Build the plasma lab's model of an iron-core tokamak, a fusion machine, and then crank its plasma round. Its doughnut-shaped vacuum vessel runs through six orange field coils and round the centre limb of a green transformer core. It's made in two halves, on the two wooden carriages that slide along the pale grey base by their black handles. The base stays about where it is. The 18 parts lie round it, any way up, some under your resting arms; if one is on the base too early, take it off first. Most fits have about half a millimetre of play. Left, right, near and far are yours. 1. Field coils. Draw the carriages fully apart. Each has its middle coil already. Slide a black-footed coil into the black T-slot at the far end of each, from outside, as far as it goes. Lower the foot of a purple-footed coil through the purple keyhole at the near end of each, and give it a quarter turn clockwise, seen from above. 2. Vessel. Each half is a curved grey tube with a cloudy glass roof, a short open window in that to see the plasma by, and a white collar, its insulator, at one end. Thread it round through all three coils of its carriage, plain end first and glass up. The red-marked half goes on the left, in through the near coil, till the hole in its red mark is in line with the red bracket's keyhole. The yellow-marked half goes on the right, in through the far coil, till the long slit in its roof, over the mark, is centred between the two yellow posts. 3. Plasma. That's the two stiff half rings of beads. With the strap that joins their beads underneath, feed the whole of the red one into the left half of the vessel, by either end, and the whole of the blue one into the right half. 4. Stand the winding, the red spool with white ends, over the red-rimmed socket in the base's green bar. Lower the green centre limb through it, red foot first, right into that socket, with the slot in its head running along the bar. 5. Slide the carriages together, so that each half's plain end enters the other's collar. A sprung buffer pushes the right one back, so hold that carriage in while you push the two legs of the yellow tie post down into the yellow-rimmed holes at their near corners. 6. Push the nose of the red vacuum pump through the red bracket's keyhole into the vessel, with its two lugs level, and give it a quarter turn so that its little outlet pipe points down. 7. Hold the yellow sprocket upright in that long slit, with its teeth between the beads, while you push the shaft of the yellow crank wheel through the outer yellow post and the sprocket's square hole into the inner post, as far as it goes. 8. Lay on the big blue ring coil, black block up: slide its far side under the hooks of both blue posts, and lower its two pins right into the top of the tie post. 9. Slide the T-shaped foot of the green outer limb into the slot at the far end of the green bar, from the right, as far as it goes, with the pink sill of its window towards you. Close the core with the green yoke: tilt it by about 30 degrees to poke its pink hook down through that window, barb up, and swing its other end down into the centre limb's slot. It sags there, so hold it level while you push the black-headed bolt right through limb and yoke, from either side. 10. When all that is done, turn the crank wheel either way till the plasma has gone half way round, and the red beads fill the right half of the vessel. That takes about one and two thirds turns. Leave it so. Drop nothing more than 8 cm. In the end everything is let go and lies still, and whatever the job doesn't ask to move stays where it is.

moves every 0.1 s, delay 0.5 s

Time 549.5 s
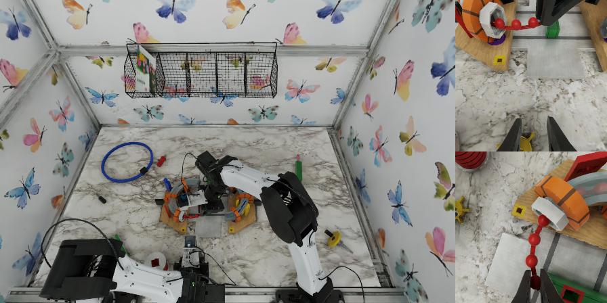C551 R478707348460590480469507595013 L474714316500563578600499502029

R487499497500513501500
R487499497501513501500
R487499498501513502500
R487498498501513502500
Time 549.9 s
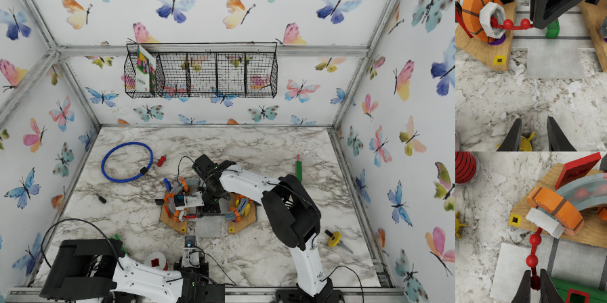C551 R476707346459590484480508598013 L474714316500563578600499502029

R487498499500513502500
R487498499500514502500
R488498500501511502500
R490498500501508502500
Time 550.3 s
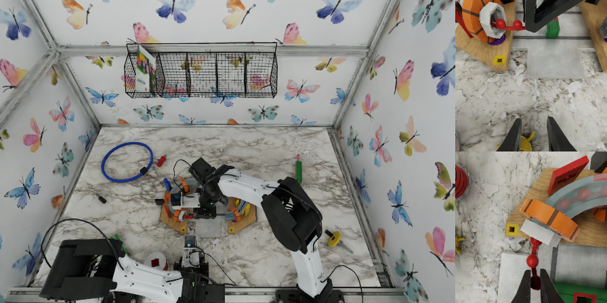C551 R473708345458590490493508599013 L474714316500563578600499502029

R491498500501505502500
R492498500502503502500
R493498500502502502500
R493498500502501502500
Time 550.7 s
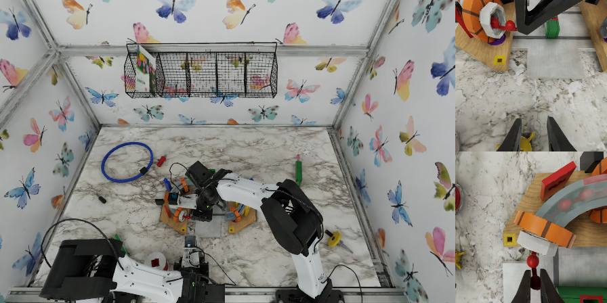C551 R471708345457590494504508600013 L474714316500563578600499502029

R494498500
R494498501
R494498501
R494498501
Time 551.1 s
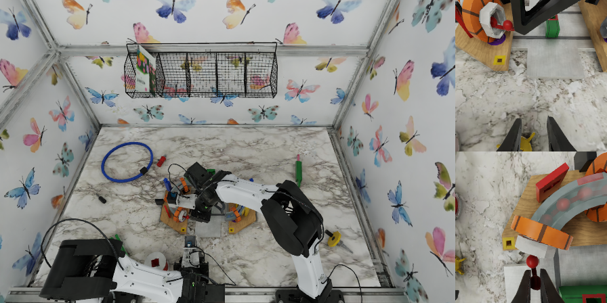C551 R471708345457590496509509599013 L474714316500563578600499502029

R494498501
R495498501
R495498501
R495498501
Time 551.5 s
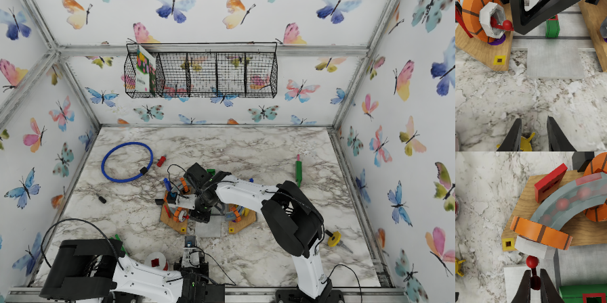C551 R471708345457590497511508599013 L474714316500563578600499502029

R495498501
R497499500
hold
R504501500
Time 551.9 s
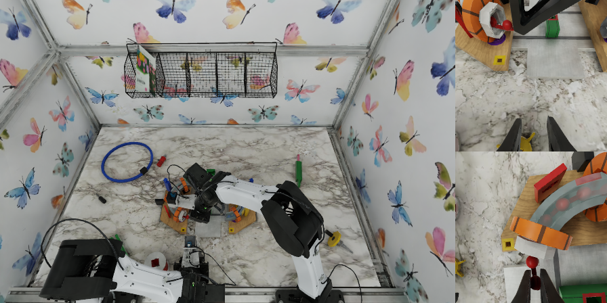C551 R471708345457590498511508599013 L474714316500563578600499502029

R505502500
R505502500
R505502500
R505502500
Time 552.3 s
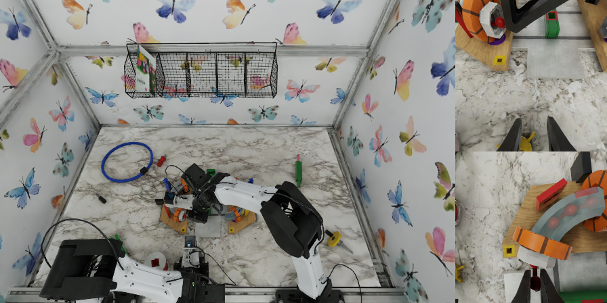C551 R468707345454589499509506599013 L474714316500563578600499502029

R504502500
R504502499
R503502498
R503502499
R503502499
R503502499
R503502499
R502502499
R502501499
R502501499500500499514
R502501499500500499508
hold
R499500502
R498500503
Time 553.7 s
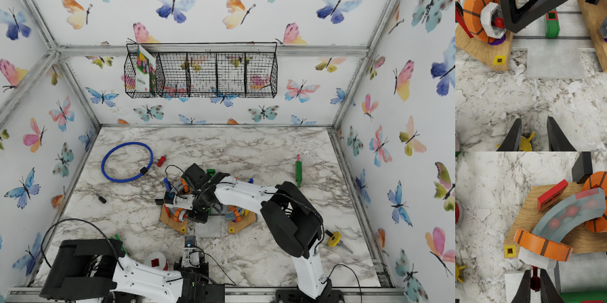C551 R468707345454589498509507599013 L474714316500563578600499502029

R498499503
R498500502
R498500502
R499500502
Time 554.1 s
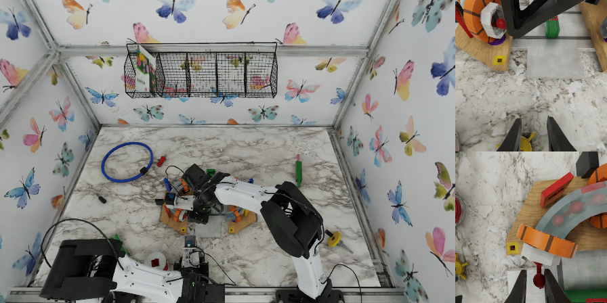C551 R469707344456590497509508599021 L474714316500563578600499502029

R501501502501499502500
R504502502501497504500
R509503503502494508500
R512501504503491513500
R511497505505489517500
R507494506506487519500
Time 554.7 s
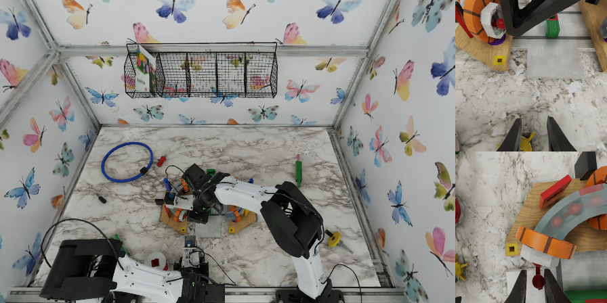C551 R469707344455589497509508599021 L474714316500563578600499502029

R501491505506487518500
R498490503506489516500
R495489501505492512487
R494489499503494508487
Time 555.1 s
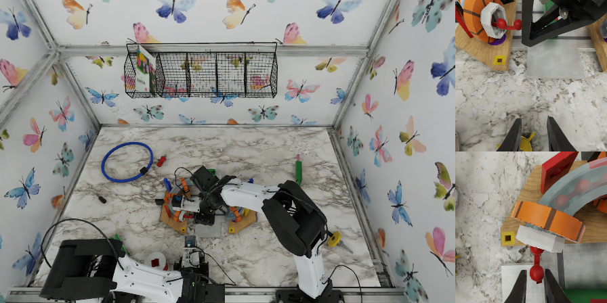C551 R475712344450587495504508600021 L474714316500563578600499502029

R494489500502496506494
R496490500501497504500
R497491500501498504500
R497491500501499503500
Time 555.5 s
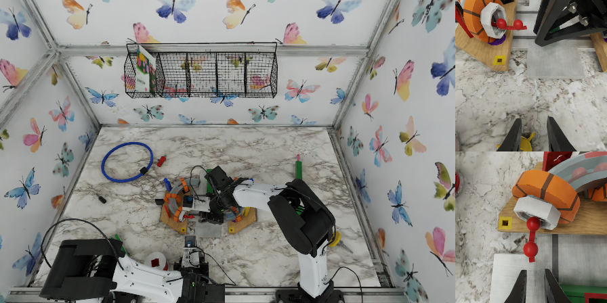C551 R477713346441580494495504600015 L474714316500563578600499502029

R498492501
R499495500
R498498500
R498500499499502500500
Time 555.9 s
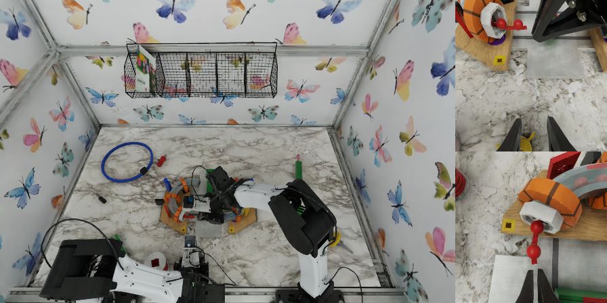C551 R476712346438579493492503600007 L474714316500563578600499502029

R495501499499505500500
R493501498499508500500
R491501498499511499500
R490502497499512499500
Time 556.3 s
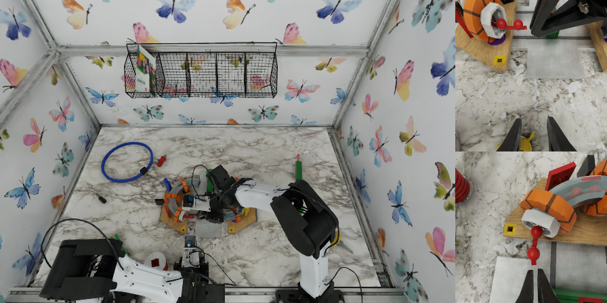C551 R475710346437577493491501600007 L474714316500563578600499502029

R489503498500513498500
R490503500500514498500
R491503503500515498500
R491503504500514498500
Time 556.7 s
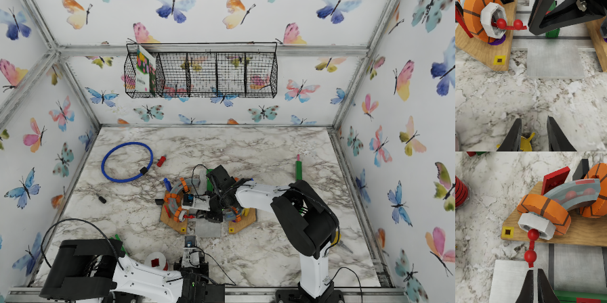C551 R474710346435576495494502600007 L474714316500563578600499502029

R493503504501514498500
R494503503501513498500
R495503503501513499500
R495502503501513499500
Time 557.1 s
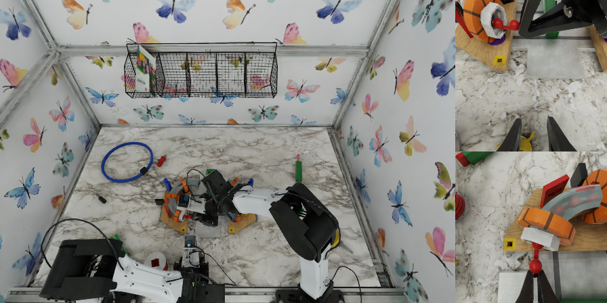C551 R471710344435576501504503600007 L474714316500563578600499502029

R495501504501512499500
R494501504501512499500
R494501504501512499500
R495501504501513499500
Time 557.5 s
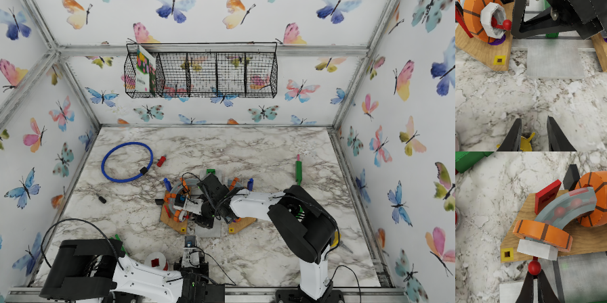C551 R468710344436577507513503599007 L474714316500563578600499502029

R495501504501512499500
R496501504501512499500
R497501504501510499500
R497501504502509500500
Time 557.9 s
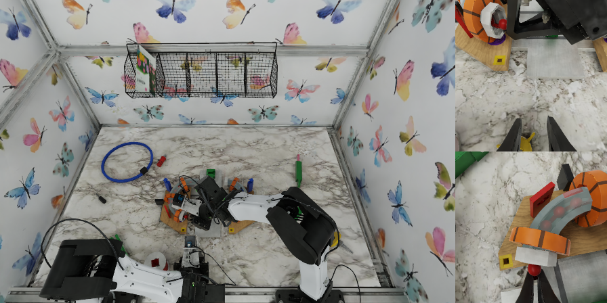C551 R467710345437577511521503598007 L474714316500563578600499502029

R498501504502507500500
R498501503502506499500
R499502503502505499500
R499502503502504499500
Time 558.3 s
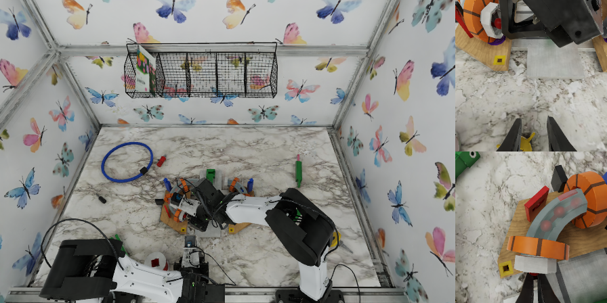C551 R466710345438577515528503596007 L474714316500563578600499502029

R499501503502503499500
R500502502
R501502502
R501502502
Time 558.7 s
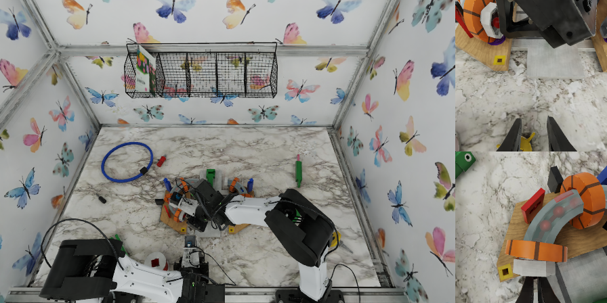C551 R465710345439577518532503595007 L474714316500563578600499502029

R501502501
hold
hold
hold
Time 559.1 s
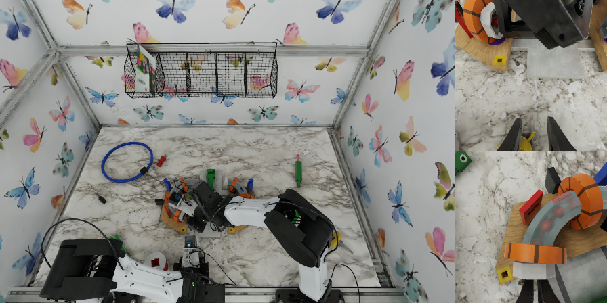C551 R465710345440577521534502594007 L474714316500563578600499502029

hold
R501501500500499500500
R502501500500497500500
R505501500500493500500
R506500498500489499500
R508494498499486499500
R510488498499485499500
R511481502498489499500
R509473507498493499500
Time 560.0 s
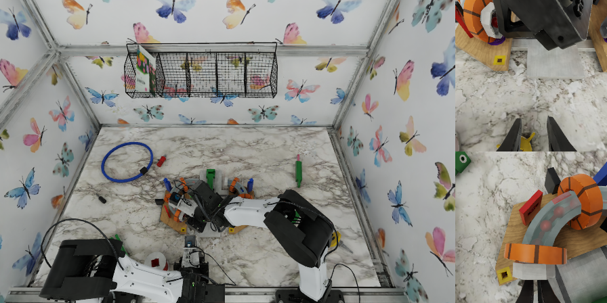C551 R465710345439577521534501594007 L474714316500563578600499502029

R510472517496501499500
R511473527495508499500
R513474538494515499500
R514477547494521499500
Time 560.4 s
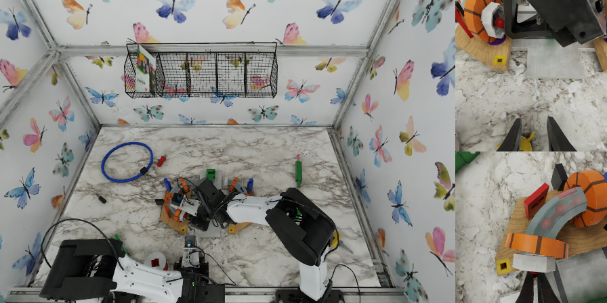C551 R468710345438578513523502597007 L474714316500563578600499502029

R517488538490522497500
R519501529486522494500
R522508526484522493493
R524509526484523494493
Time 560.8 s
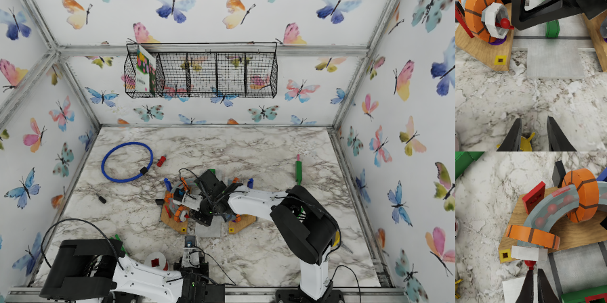C551 R470706348440580510524507597007 L474714316500563578600499502029

R520507517488517495500
R517507514489515496500
R514507512490513497500
R512506512490512497500
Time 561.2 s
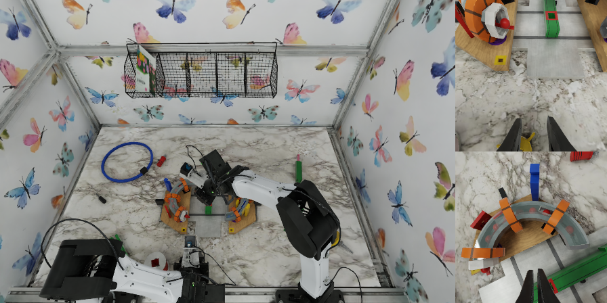C551 R474698365445580521548510587000 L474714316500563578600499502029

R509509512491511497500
R506510510492509498500
R503511506493506498500
R501512502494504498500
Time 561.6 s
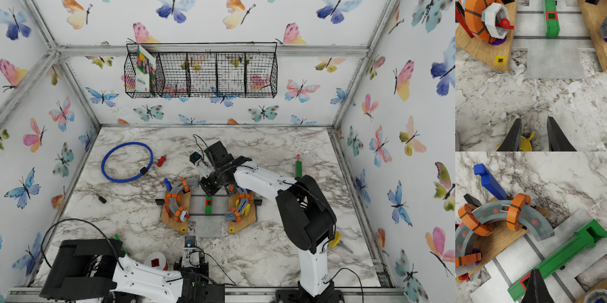C551 R479698371450583524562514577000 L474714316500563578600499502029

R499511502495502499500
R497510502496501499500
R496509502496501499500
R495508502
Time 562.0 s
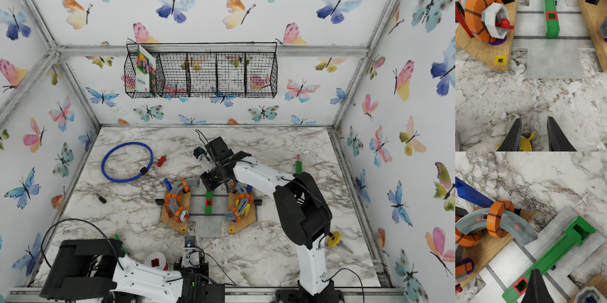C551 R481699375454585526570517570000 L474714316500563578600499502029

R495507501
R496506500
R497505500
R497504501
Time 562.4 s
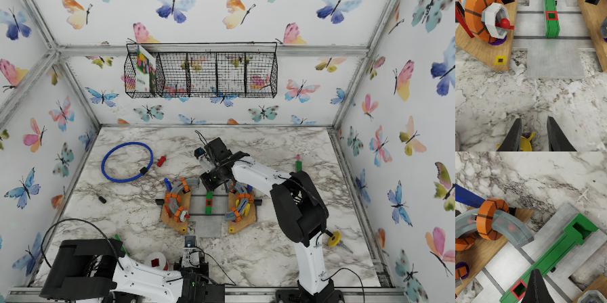C551 R481702376456586525572517568000 L474714316500563578600499502029

R497503500
R498503499
R500503497
R500502497
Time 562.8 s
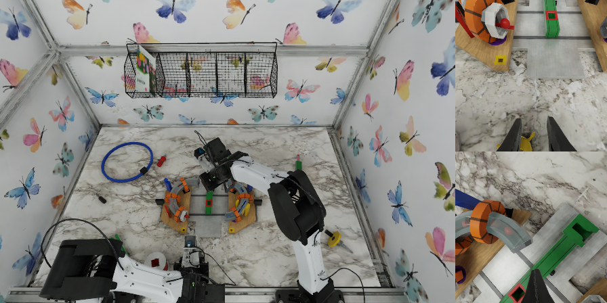C551 R481703376456586525573517567000 L474714316500563578600499502029

R500501497
R499501498
hold
hold
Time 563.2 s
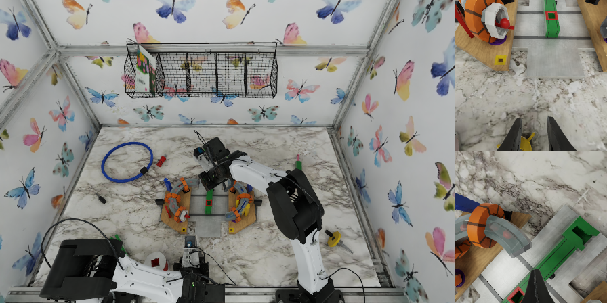C551 R480704377456587525573518566000 L474714316500563578600499502029

hold
hold
hold
R499500500
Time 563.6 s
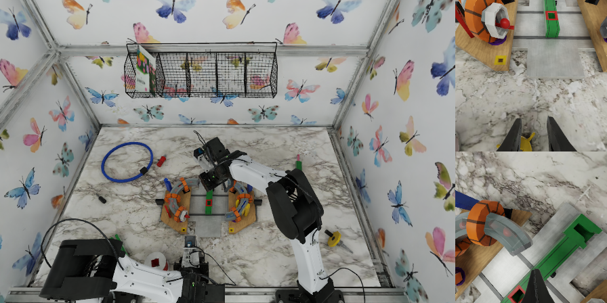C551 R480704377457587523573518566000 L474714316500563578600499502029

R498501500
R495503501501501501500
R493505501
R490505502
R488504502501498500500
R487502503502496500500
R488499504502493500500
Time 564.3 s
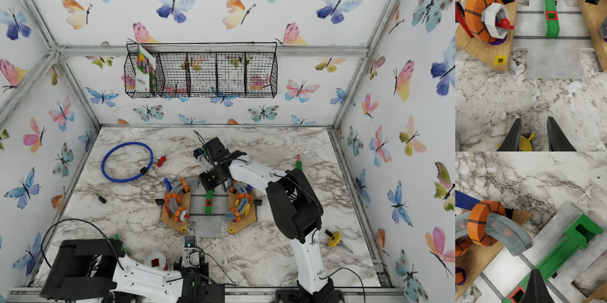C551 R480704377456587523573519566000 L474714316500563578600499502029

R491499502501492500500
R491499500501490500500
R493501498501489499500
R494501498500488499500
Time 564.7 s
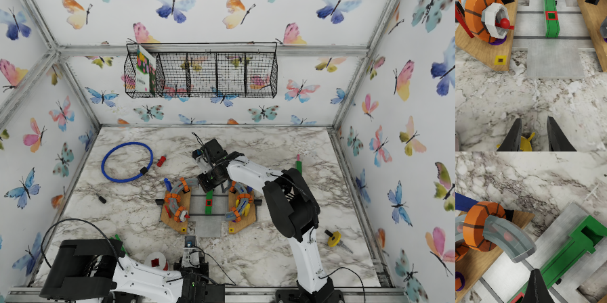C551 R478706378456587522573520566000 L474714316500563578600499502029

R494501499501488500500
R493500499501488500500
R493499498501487501500
R492498499501487501500
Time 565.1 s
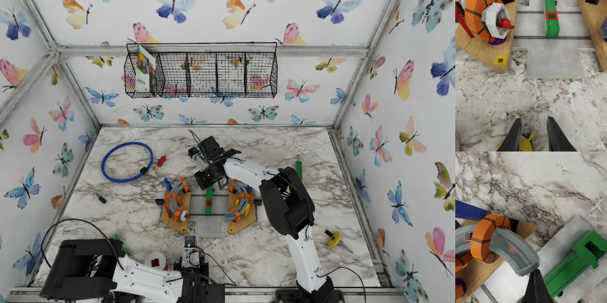C551 R475706379454587521569519570000 L474714316500563578600499502029

R491498499501487502500
R489498499501487502500
R488497499502487503500
R487497499502487503500
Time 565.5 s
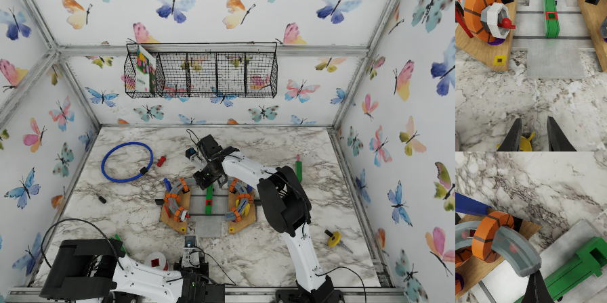C551 R474707379455588516563519576000 L474714316500563578600499502029

R486496499502489504500
R486496499502490505500
R486496499502492505500
R486495499502493506500
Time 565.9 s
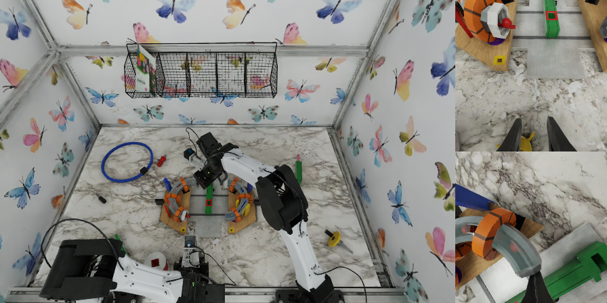C551 R474707379455589511557519580000 L474714316500563578600499502029

R486495499502494506500
R486496499502495506500
R487495500502496505500
R492496500502497503500
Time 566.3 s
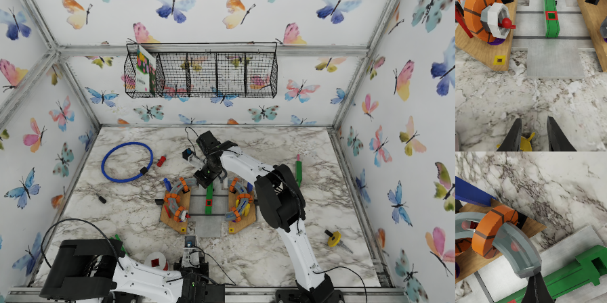C551 R474707379456589508553518583000 L474714316500563578600499502029

R496498499
hold
R503501499
R504501499
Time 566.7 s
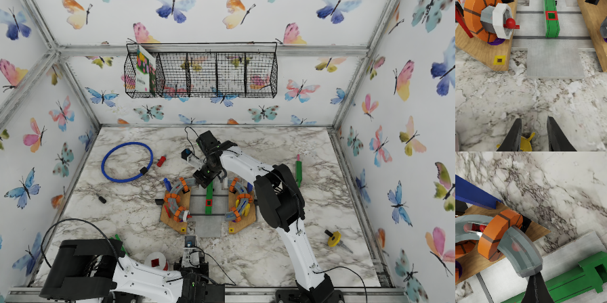C551 R472707380451587507548520585000 L474714316500563578600499502029

R504502500
R504501500
R504501499
R504502499
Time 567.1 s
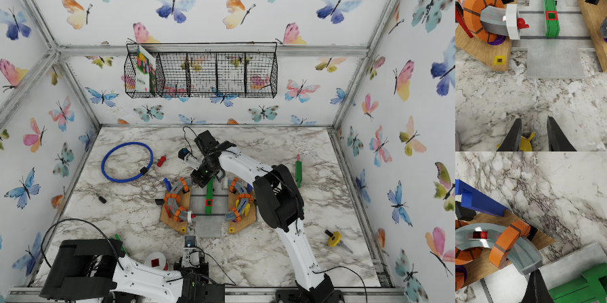C551 R470706380449586507546520587000 L474714316500563578600499502029

R504502499
R504501499
R504501499
R504501499
R503501499
R503501499
R502501499
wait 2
R500498501
R500498501
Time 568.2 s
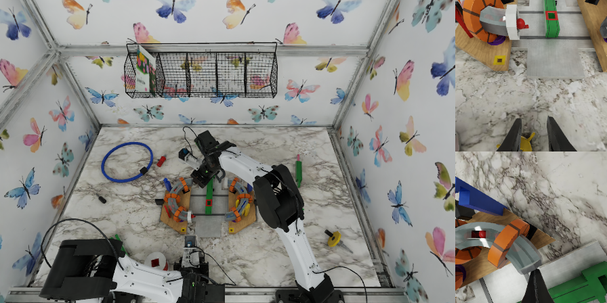C551 R470706380450586507546519586000 L474714316500563578600499502029

R502497501
R503496501
R508491500
R513486500
R515479496502497500514
R515472494503494502507
R512474488505488503500
R508481481505483504500
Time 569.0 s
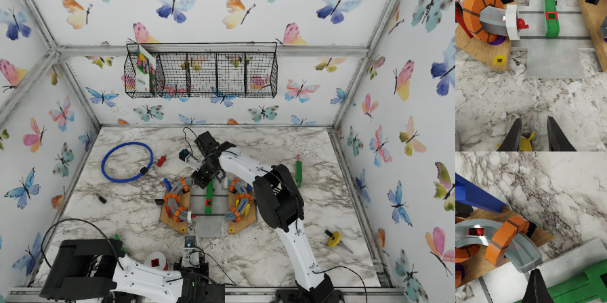C551 R471707379451587507547520586000 L474714316500563578600499502029

R503488474504478505500
R499492471504475506500
R497492469505474507500
R496491468506473508500
